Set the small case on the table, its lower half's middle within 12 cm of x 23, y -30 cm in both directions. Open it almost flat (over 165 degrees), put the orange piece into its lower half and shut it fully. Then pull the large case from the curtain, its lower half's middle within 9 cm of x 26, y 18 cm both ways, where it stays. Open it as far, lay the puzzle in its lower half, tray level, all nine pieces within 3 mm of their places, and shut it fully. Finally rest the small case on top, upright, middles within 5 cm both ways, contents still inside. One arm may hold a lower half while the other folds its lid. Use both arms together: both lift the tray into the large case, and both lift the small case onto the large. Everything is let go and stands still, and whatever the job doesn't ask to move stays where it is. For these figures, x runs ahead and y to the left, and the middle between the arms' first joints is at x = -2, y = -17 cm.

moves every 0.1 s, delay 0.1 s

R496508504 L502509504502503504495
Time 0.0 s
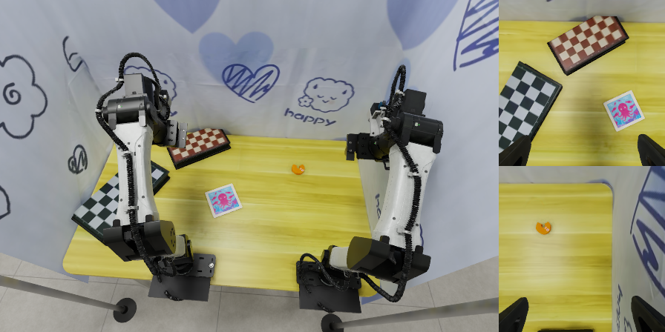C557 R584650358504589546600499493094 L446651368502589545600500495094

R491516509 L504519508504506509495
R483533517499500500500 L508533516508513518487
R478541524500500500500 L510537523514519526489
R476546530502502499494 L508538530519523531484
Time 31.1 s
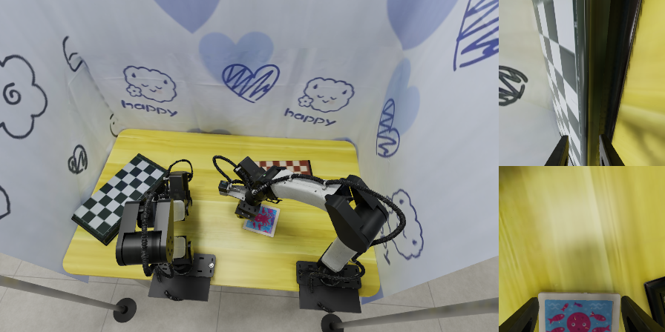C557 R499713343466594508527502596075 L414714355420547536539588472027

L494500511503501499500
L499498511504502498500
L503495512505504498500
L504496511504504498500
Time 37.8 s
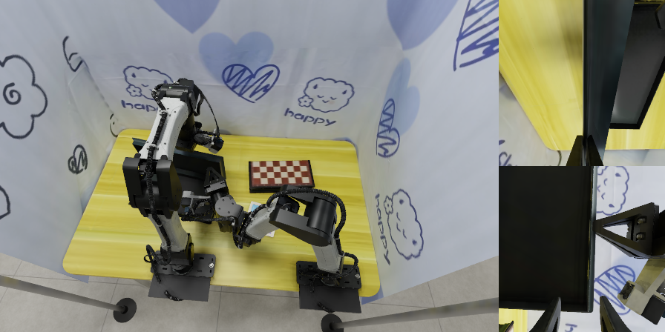C557 R473683363466498594496400497035 L455679380491599509476506403003

R505502503 L501501496
R502502501 L501501497
R501503500 L501501498
R501502499 L501501498
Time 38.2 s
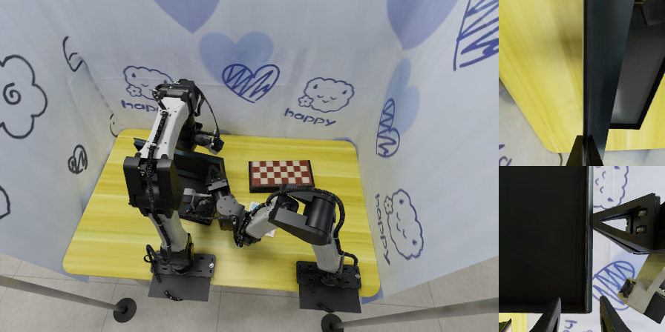C557 R474682364468497595498400496035 L455679379491599508474505403003

R501503499 L501501498
R501503499 L500500498
R501503499
R501503499
R501503499
R501503499
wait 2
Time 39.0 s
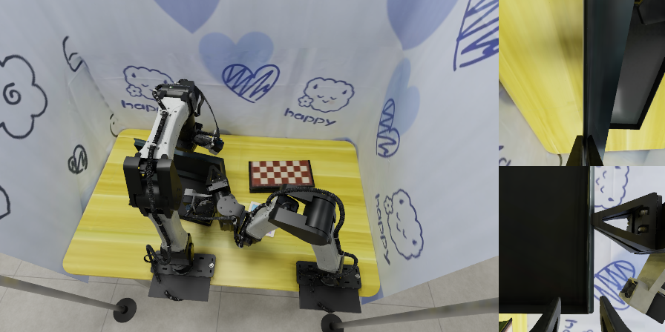C557 R475683364468497595497400496035 L456679379491599507474505403003

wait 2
R494503508499498499500
R489507516498496497500
R487505522498497497500
R484500524499496499500
R485492518500497502500
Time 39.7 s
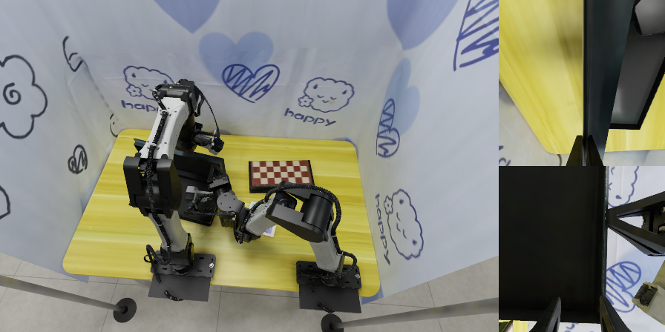C557 R475685368469499595494400497035 L456679379492599507475505403003

R492489517501500503500
R496489514501502503494 L500501498
R497491512500502503494 L500501497
R498492511500501502489 L500501496
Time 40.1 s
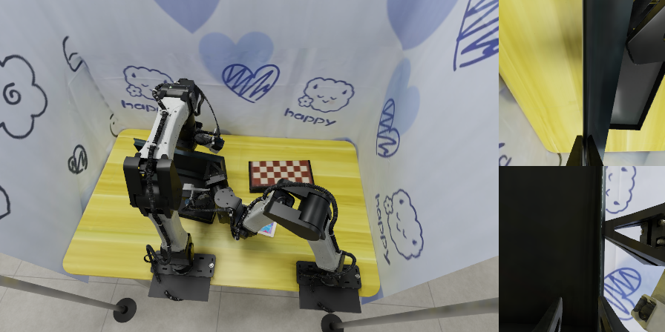C557 R472684370467498594495400496031 L456679380492599509476506403003

R499493510500501502489 L499501496
R499494510500502502489 L499501496
R500494510500502502489 L499501496
R500494509500502502491 L499501497
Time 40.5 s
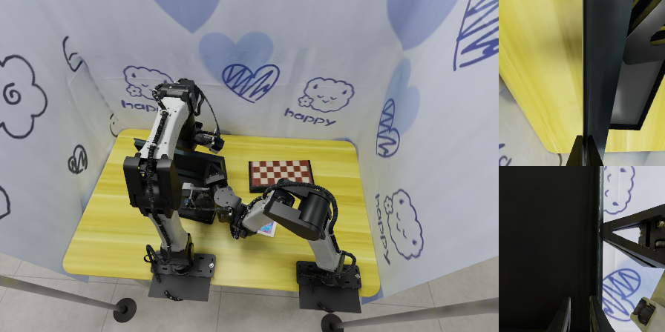C557 R472684371467498594495400496015 L456679380492599508475506403003

R498494503500500502493
R496493499501499502495
R497495498500500502495
R498497498
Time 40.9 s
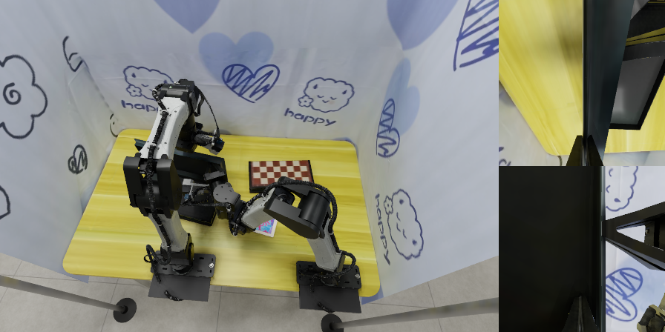C557 R472684373468498595496400497000 L456679379493599507474505403003

R499497498
R500498498
R500499498500500500504
R500499498
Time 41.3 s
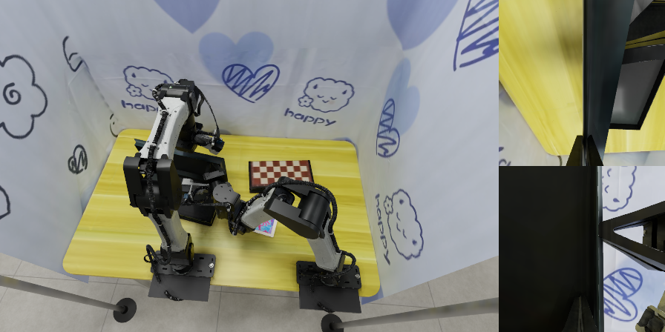C557 R472683373468498595497400497000 L456679379493599507474505403003

R500499498
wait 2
R502499500
R502499500
hold
R503499492
R505500485
R507498480500500500514
R507498477500499500508
R506492483501499500525
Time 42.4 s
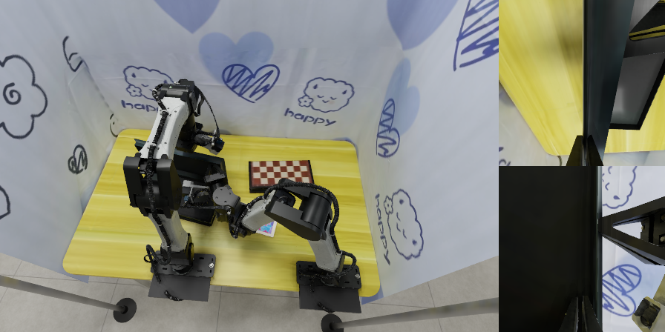C557 R473683370470499595496400497007 L456679379493600507474504403003

R505487490501500501519
R504487494502500502512
R503486495502499502500
R501495496
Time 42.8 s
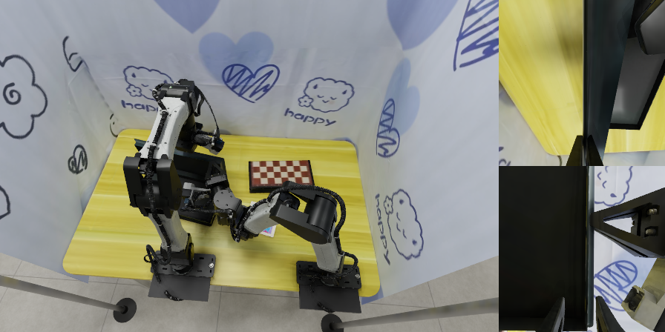C557 R474681368471498596497400497028 L456679379492599507474505403003

R499499496
R499500496
R499499496
R499500496
R499500496
R499500497
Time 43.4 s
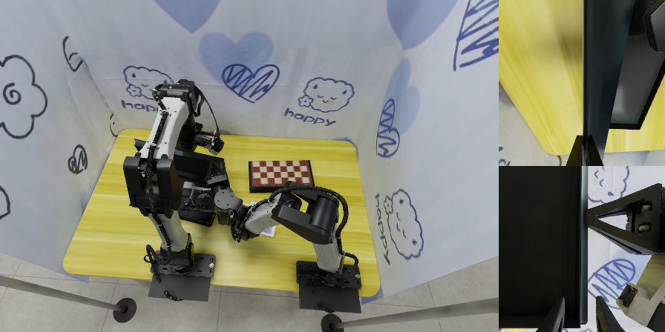C557 R475680368471498596497400497028 L456679379492599506474504403003

R499500498
R498498499
R498498499
R498498499
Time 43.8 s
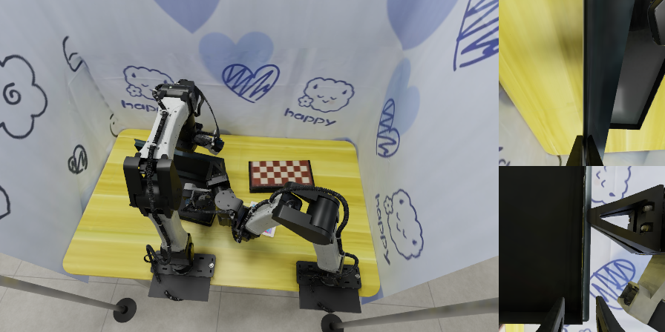C557 R475681367471498596496400497028 L456679379492599506474504403003

R498498499
hold
hold
hold
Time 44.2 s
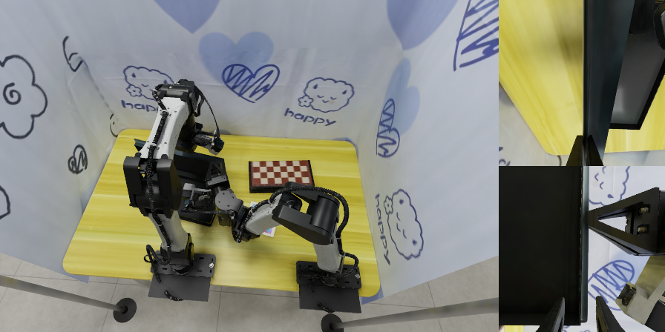C557 R475680367470498595496400496028 L456679379492599506474504403003

hold
R495504510499498499500
R489507520498496497500
R491503524499499499500
R494499527500503501500
R496506520499503499500
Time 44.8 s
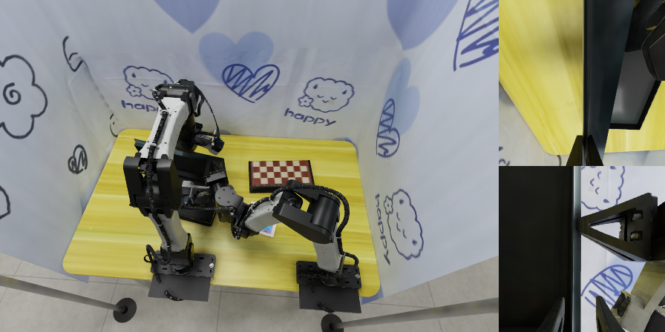C557 R473678370467496594498400495029 L456679379492599507475504403004

R496511514498502498500
R497511511498502498494
R497511511498502498494
R497510511498502498489
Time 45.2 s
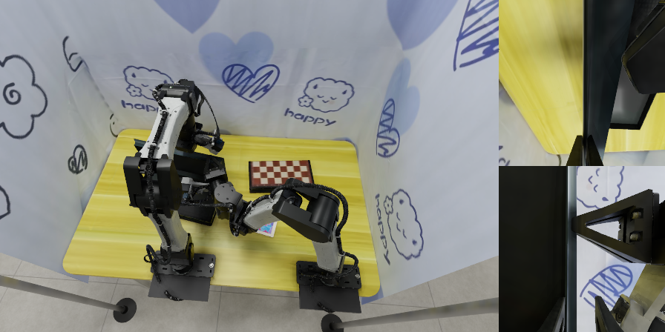C557 R473677371468496595498400495025 L456679379492599507475505403003

R497509511499502499489
R498507509499502499489
R499504505499501500492
R500503502499500500494
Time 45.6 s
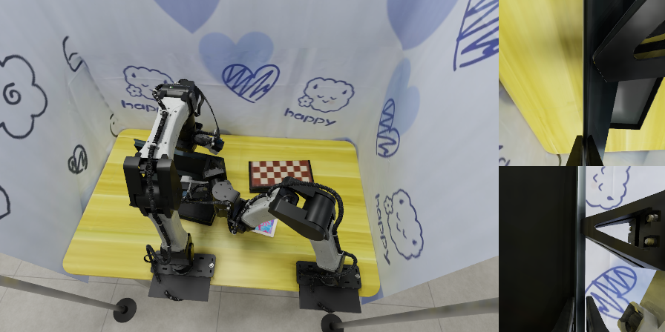C557 R472679373469497595497400496009 L456679379492599507475505403003

R500501501500500500495
hold
R500498501
R500498501
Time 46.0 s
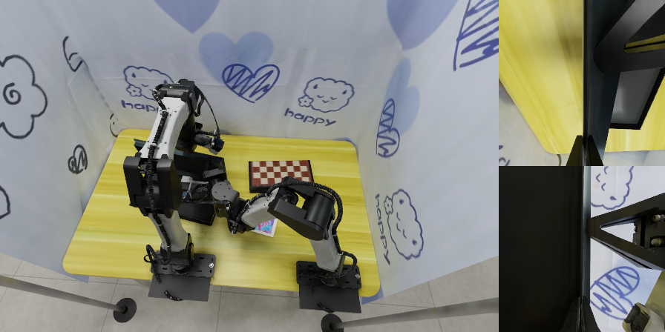C557 R472680374469498595497400497002 L456679379492599507475505403003

R500498501
R500498501501500500504
hold
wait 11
L501499498499500500518
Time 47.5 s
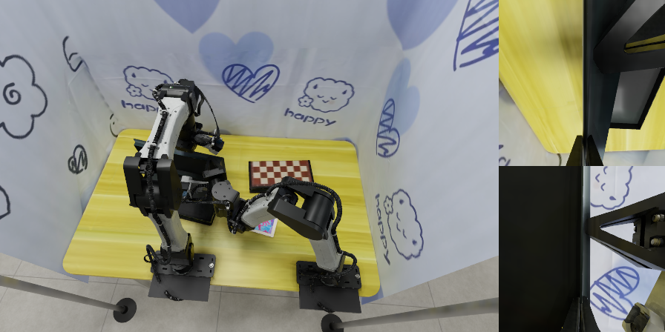C557 R472680374469498595497400497002 L456679379491599507475505403003

L500498498499500500518
L497489498501495497512
R500501498 L493481497504490495500
R501501498 L479474490508482490500
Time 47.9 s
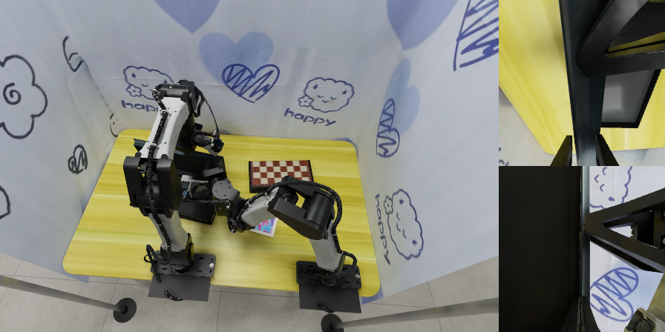C557 R472680374469497595497400496002 L455679378492600505474503403021

R501501498 L465470483511475486500
R500514504491499502500 L453471474513470484500
R499527510483497503500 L453480469512470483500
R503530517476497504500 L464492474510475483505
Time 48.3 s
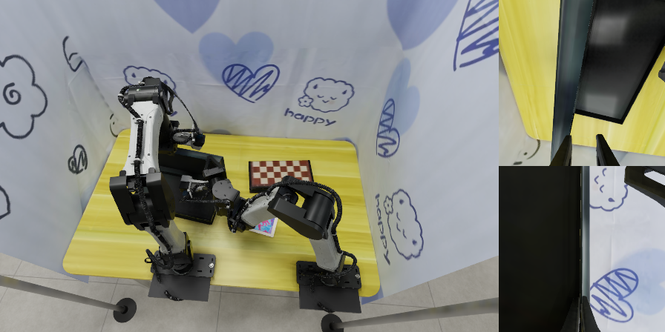C557 R471680375468498595498400498002 L441670371499599514499514401022

R506530519470497502500 L471498482509480484505
R509526518468496501500 L482499492509486487500
R511527516467497502500 L488497498509490490500
R511531513467497502500 L497496504508495494500
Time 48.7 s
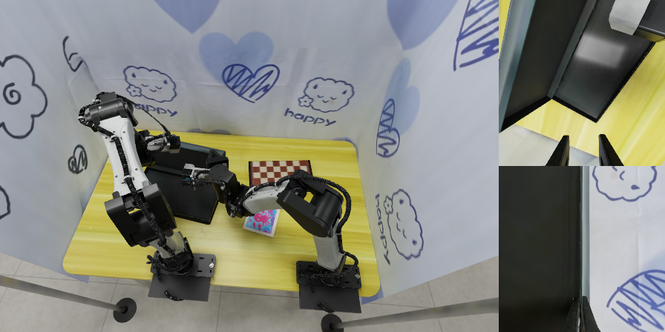C557 R473684384468516593506402519002 L429670362507598520524517404026

R511536511467497502500 L501496507507497496500
R512537509466497503500 L502497507507498497500
R512538507466498503500 L502497507506498498500
R511539505466498504500 L501497507506497498500
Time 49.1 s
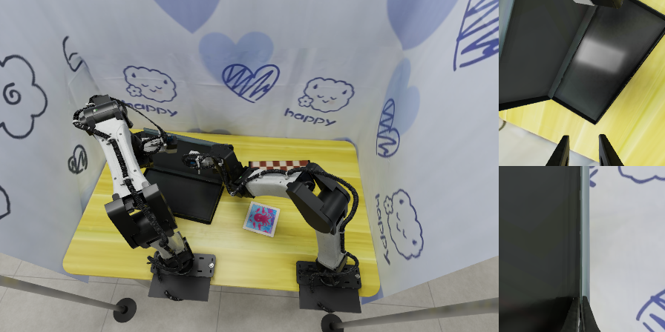C557 R475688392466536587511410542002 L429670361510597521526518405026

R509539504467498504500 L500496508506497499500
R507540503467498505500 L499497508505497499500
R507540502467498505500 L499497507504498500500
R507540500467499506500 L498499505503498500500
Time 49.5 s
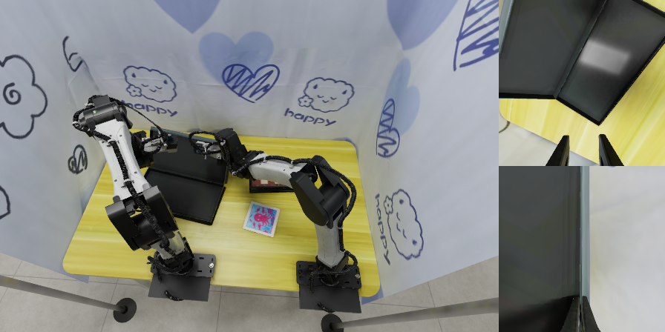C557 R478694399463555575516424563002 L430669362511596525526521406026

R507540498467499506500 L499500503
R506540496467499506500
R506540494467499507500
R505540492467500507500
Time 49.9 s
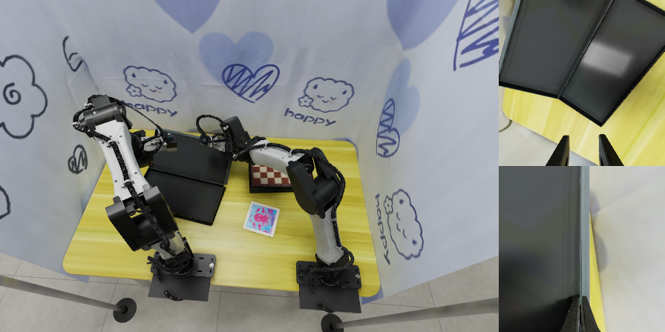C557 R479701404459569560520443579002 L429669363511596527527523407026

R505540490466500507500
R504541488466500507500
R504541486466501508500
R504540484467501507500
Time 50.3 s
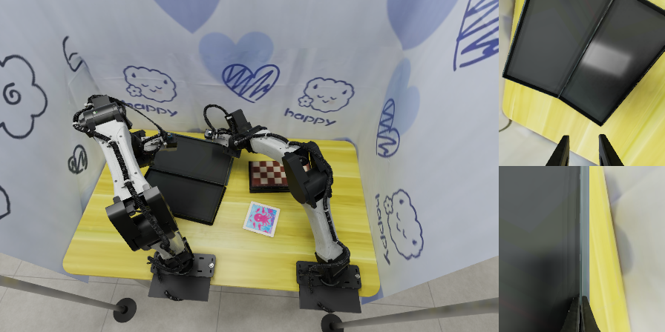C557 R480710408455578543522464590002 L429669363511596527528523407026

R503541484467501508500
R501535487474501505500
R499528491482501503500
R498521489487501501533
